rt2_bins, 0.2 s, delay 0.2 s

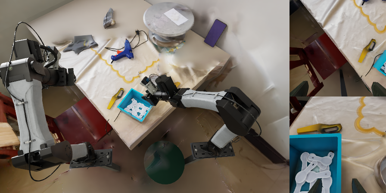R 298 12 95, 41 66 -63, 81 -57 -8, 43. L 279 354 316, 48 0 -88, -1 -100 -1, 92. Camera -121 28 870, 47 -1 -88, -7 -100 -2

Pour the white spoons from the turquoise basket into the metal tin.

0 129 129 125 127 128 128 134 128 128 128 128 128 128 0
